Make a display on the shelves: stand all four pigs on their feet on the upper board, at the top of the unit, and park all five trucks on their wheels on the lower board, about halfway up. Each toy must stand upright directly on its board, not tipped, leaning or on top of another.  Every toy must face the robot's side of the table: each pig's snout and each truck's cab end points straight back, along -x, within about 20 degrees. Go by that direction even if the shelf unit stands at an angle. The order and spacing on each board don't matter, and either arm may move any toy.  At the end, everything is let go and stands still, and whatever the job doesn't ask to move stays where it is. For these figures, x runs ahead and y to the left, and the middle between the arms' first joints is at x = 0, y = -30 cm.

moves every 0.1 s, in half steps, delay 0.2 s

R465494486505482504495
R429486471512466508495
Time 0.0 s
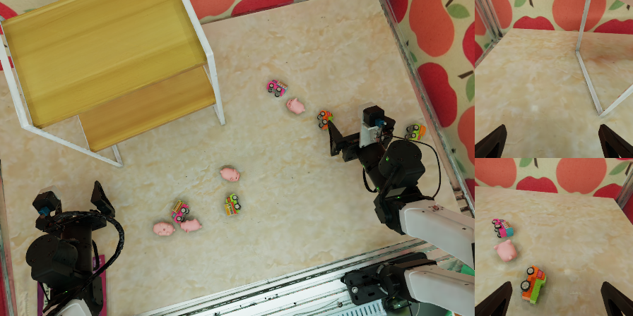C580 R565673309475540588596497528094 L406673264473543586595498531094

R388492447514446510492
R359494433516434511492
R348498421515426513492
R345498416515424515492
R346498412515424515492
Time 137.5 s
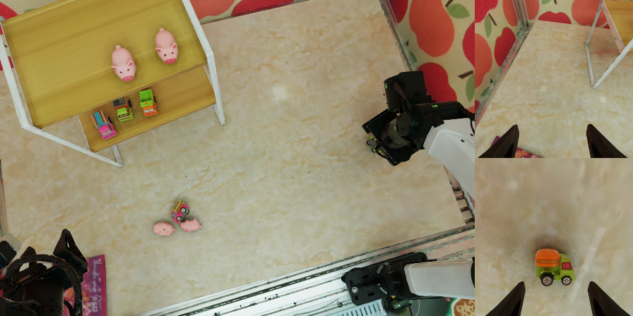C580 R586680294514599508553500415067 L409647238466558574590498543070

R533486507450500567500
R532494511460502566500
R511508497471500552500
R495520488478498541500
R480530474480496527500
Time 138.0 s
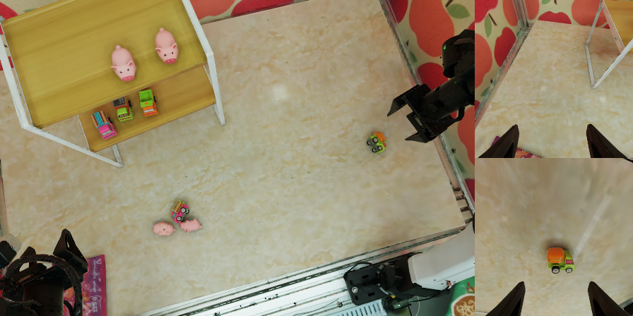C580 R595673302479597490549502413067 L409647238466558574590498543070

R474532474482494520500
R481528480486496513500
R487524480487498511500
R490522485487498509500
R491520487490498507500
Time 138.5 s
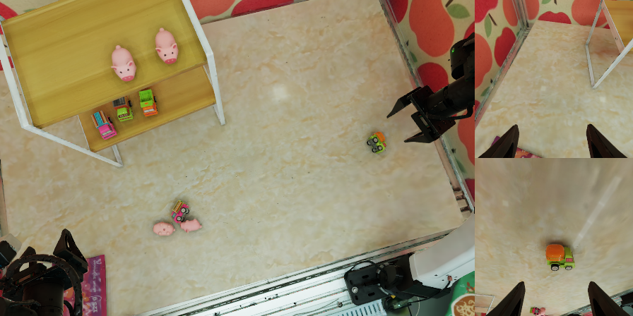C580 R594675299470594485550502413067 L409647238466558574590498543070

R492520485490498507500
R492520485488498507500
R493518488490498505500
R496512491493500504500
R498504493
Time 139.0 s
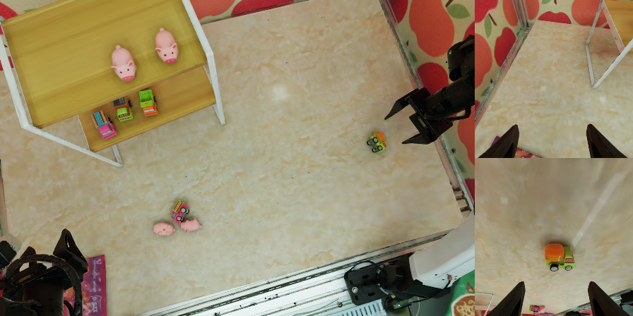C580 R593677299468593482550501414067 L409647238466558574590498543070

R499498496
hold
hold
hold
hold
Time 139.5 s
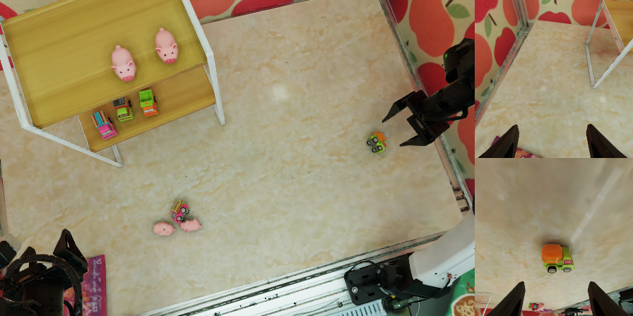C580 R592677298467592481550500414067 L409647238466558574590498543070

hold
R496524501502506499500
R489548501504512499500
R485558500504510499500
R485550508509508498500
R487534517511506497500
R487528517511504497500
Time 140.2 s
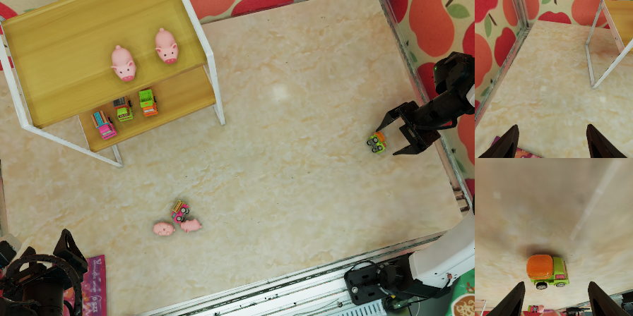C580 R590686293465591478548497412067 L409647238466558574590498543070

R491518516509502496500
R492514512507502498500
R496508513507502498500
R497504512507502498500
R497502512504502499500
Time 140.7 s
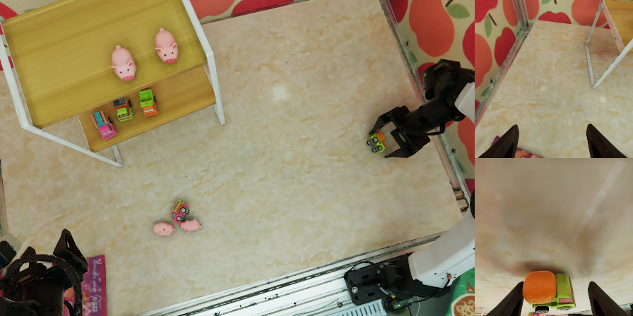C580 R589690293465592480547498412067 L409647238466558574590498543070

R497500512
R497498512
R499498512
R499498512
R499498510
R500498508
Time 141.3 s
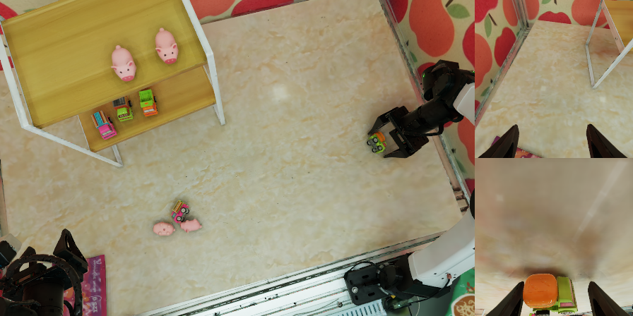C580 R588690293465592480547499412067 L409647238466558574590498543070

R500498506
R501498504
R501496504
R501498504
hold
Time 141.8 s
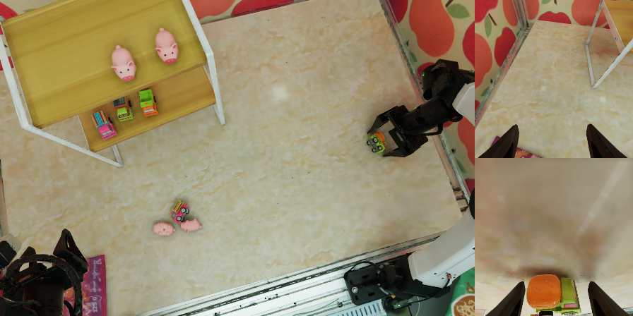C580 R588690294466592481546499411067 L409647238466558574590498543070

hold
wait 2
R501500498500500500495
R501500498500500500495
R501500498500500500492
R501500498500500500492
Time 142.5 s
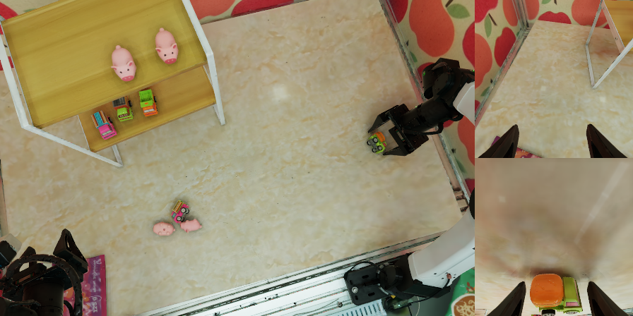C580 R588690295466592482546500411063 L409647238466558574590498543070

R501500498500500500492
R501500498500500500492
R501500498500500500492
R501500498500500500492
R501500498500500500492
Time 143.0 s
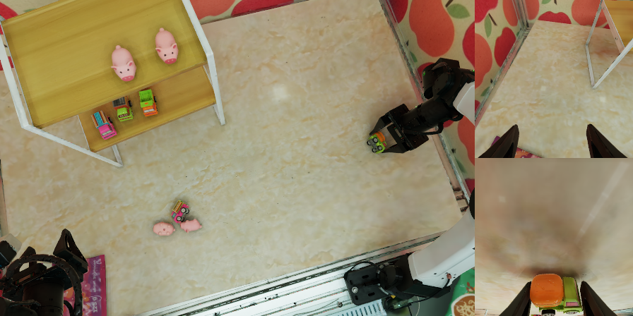C580 R588690295466592482546500411048 L409647238466558574590498543070

R501500498500500500492
R501500498500500500495
R501500498500500500495
R500486492496500499506
R500472485494500498500
